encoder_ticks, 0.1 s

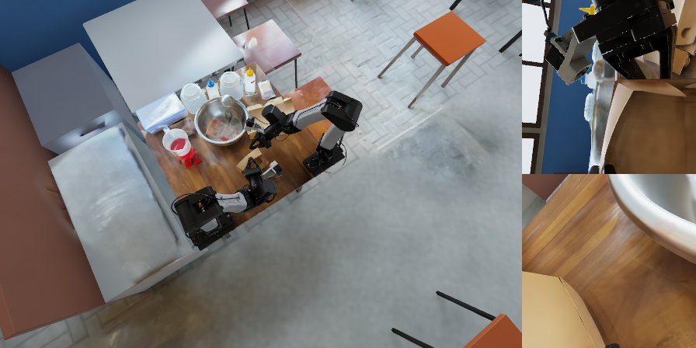R joints 34 86 28 14 -43 7, 206 -34 77, 6 86 -51, 73 -39 -57, 0. L joints -96 87 24 34 -73 53, 132 14 143, 92 -36 -14, -19 -11 -98, 5. Camera -205 188 1128, 25 -17 -95, -55 -84 0
2432,3026,2364,2204,1563,2130,0,956,3033,2321,2436,1219,2649,5

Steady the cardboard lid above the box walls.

2432,3026,2364,2204,1563,2130,0,961,3059,2315,2466,1217,2663,0
